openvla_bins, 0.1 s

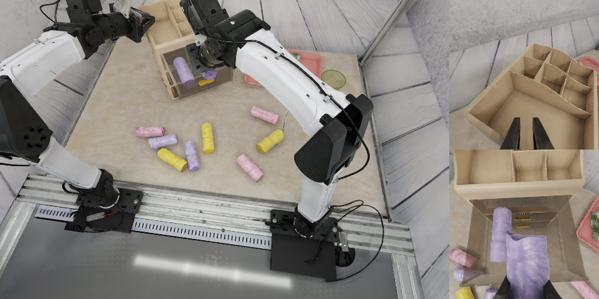R -58 -247 595, -28 -24 93, 92 -35 18, 26. L -224 -387 640, 56 -54 63, 80 55 -24, 13. Camera 708, 0 -42 -91

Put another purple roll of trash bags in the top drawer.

127 126 130 129 128 128 59 128 128 128 128 129 128 33
